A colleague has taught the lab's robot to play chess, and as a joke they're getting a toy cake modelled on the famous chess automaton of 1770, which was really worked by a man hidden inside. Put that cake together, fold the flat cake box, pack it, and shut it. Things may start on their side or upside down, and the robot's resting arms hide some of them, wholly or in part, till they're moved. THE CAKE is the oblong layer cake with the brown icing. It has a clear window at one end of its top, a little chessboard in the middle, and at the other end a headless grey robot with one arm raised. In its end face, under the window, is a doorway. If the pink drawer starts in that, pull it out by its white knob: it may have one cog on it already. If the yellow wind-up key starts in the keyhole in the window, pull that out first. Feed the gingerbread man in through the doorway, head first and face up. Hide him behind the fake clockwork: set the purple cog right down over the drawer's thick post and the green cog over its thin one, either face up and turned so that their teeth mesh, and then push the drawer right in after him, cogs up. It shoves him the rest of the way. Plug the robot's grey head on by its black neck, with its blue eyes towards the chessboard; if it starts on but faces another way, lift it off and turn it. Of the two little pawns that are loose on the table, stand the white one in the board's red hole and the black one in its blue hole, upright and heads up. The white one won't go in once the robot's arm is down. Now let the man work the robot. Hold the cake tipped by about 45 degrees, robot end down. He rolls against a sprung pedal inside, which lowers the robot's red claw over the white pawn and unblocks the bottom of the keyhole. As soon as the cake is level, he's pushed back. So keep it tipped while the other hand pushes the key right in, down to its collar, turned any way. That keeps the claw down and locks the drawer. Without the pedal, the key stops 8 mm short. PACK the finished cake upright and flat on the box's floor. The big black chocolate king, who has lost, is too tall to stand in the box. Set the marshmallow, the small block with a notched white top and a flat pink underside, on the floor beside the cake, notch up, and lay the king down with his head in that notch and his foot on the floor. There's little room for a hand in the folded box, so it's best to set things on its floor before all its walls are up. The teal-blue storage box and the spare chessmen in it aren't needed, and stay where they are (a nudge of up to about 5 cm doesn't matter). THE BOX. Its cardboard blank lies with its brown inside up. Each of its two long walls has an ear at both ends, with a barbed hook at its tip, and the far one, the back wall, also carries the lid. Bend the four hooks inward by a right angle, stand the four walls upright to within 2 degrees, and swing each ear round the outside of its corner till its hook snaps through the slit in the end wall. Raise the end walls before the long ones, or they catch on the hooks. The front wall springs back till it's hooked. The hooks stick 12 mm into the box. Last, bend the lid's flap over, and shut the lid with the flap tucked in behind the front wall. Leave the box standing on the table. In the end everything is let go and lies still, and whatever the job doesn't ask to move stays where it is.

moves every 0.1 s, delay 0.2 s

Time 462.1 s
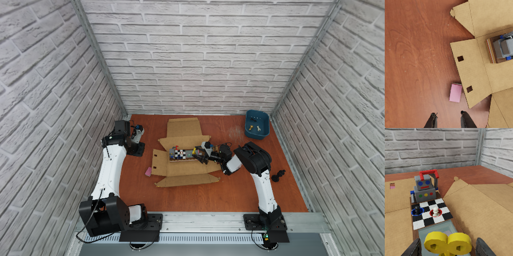C551 R505708371406507532533501595056 L435678354506591542598502482022

R500497499
R500497499
R500497499
R500497499
R501497500
R501497500
R500497500
R500497500
R500496500
R500496500
R500496500
R500496500
R500496500
R500496500
R500496500
R500497500
R500497501
R500497501
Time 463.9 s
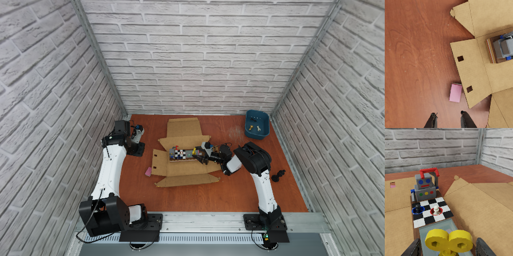C551 R505709371406507532533501595056 L435678354506591542598502482022

R500498500
R499498500
R499498500
R500498501
R500498501
R500498501
R499498500
R499498500
R500492500 L500508502497499492500
R500485501 L501516504494499485500
R500480501 L502523506491499478500
R500473501 L506525507490501474500
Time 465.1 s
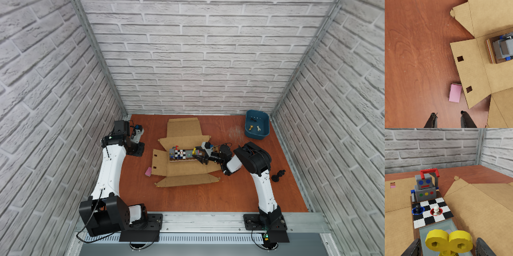C551 R505708371406507532533501595056 L434679354508591541599499483022

R500471501 L510522507492502473500
R500474500 L512518507493502472500
R506484499499497496508 L512515507494502472506
R511492499499495493508 L511515508494502471506
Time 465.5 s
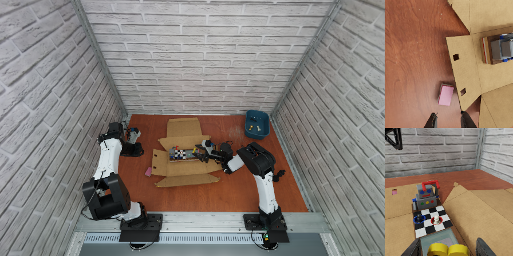C551 R505701371406506533533500595056 L433689356530591530595472490022

R518500498499491489517 L511515507493502471500
R524506497499489487513 L512514507493501471500
R525509494499486485519 L512514506493501470500
R524509493499484485513 L512513505493501470500
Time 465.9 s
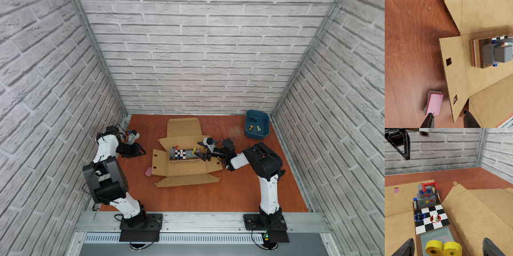C551 R509701372405512530530499595073 L433696359549584524587451494027

R523508491499482485507 L511513505493500470500
R524508489499482485500 L511512504493500469500
R516506487498486489500 L511504502495500477500
R516505484497486490500 L511503501497500482500
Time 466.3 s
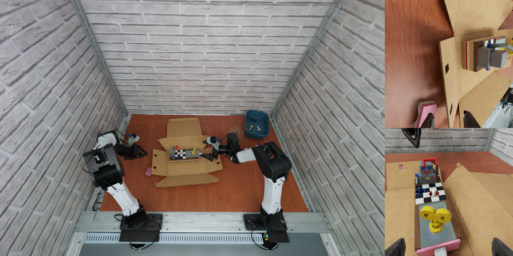C551 R518704373406527520519496598088 L434703361569570517571430500027

R515504484497487491500 L512501500498500486500
R515500487498487492500 L510504500498499487500
R512497489498490495500 L509504499497499489500
R510499487497491496500 L508505499497499491500
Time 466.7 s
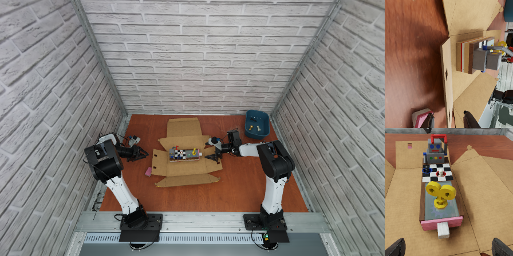C551 R523708372408538510509495599088 L435707362578561516561421501027

R508500486496492497500 L508504499498499493500
R507499489497492498500 L508507499498499494500
R508499492497493498500 L509509498498500494500
R508500492496493498500 L510511497497500494500
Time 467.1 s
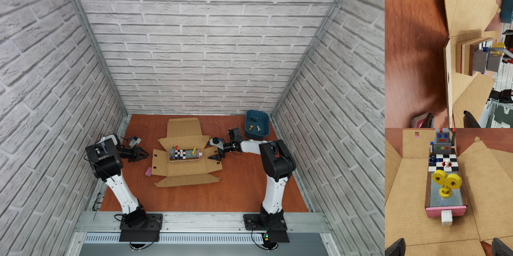C551 R527709371410544505502494600088 L436709363580558516559419502027

R508503491495493497500 L510511496496499494500
R506504490495494498500 L510508496496499494500
R504503491495496499500 L509505496496499494500
R502501491495497500500 L509503497496499494500
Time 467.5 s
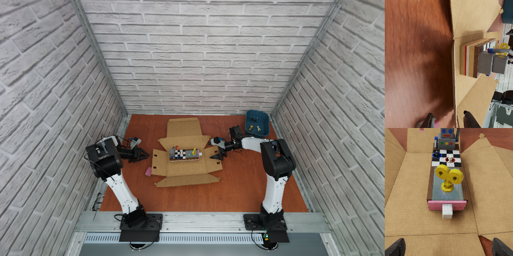C551 R529709371412547501497493600088 L436711363580558517559419501027

R501500494495498500500 L509502496496499493500
R501499495496499501500 L510502495495499493500
R500499496496499501500 L510502495495500493500
R500499497496499501500 L510502495495500493500
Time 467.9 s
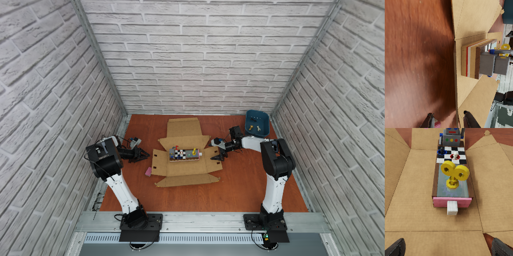C551 R530709370412548499495494600088 L436712363579558517559419500027

R500499497496499501500 L509502495495500494500
R501499497496499501500 L509501495495500494500
R500499496496499501500 L509500495496500494500
R500499497496499501500 L509500495496500494500
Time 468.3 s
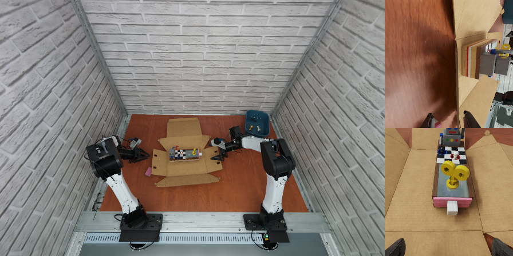C551 R530709370412548499495494600088 L436712363580558517559419501027

R500499497496499501500 L509500495496500494500
R500499496496499501500 L509500495496500494500
R500499497496499501500 L509500495496500494500
R500499496496499501500 L508500495496500494500
R500499497496499501500 L507500495496500495500
R500499496496499501500 L504500496497500497500
R500499497496499501500 L503499497
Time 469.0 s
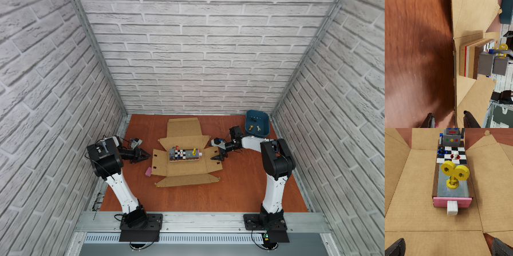C551 R530709370412548499495494600088 L437712363581556516556417503027

R500499497496499501500 L503499497
R500499497496499501500 L502499498
R500499496496499501500 L502499498
R500499496496499501500 L502500498
R500499497497499501500 L502500498
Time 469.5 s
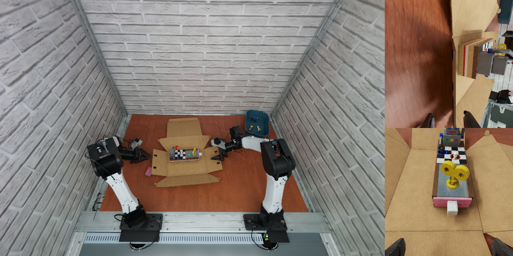C551 R530709370412548499495494600088 L438712363582555515555417503027

R500499497497499501500 L502500498
R500498498497499501500 L502500498
R500498498497499501500 L502500498
R500498498497499501500 L506502498
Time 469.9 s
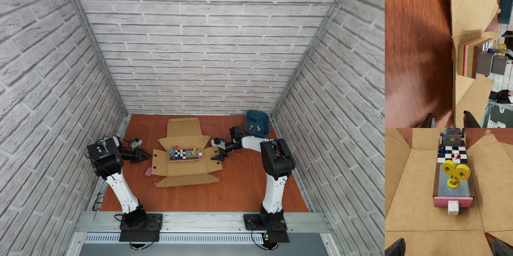C551 R530710370413548498495495600088 L438712363582555515555417503027

R500499497497499501500 L510504499
R500499497497499501500 L509503500
R500499497 L507503504
R500499498 L505502506502498501500
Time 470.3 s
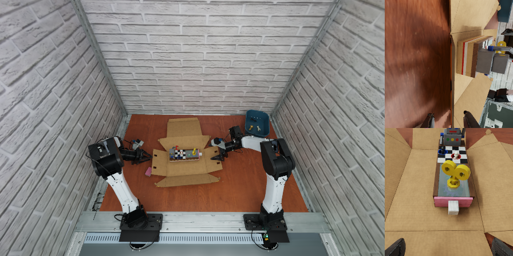C551 R530709370413549498495495600088 L440713361583554513554416505027

R500498498 L505502506503498502500
R500498498 L505501506503498502500
R500498498 L504500507504498502500
R500498498 L504498508504498502500
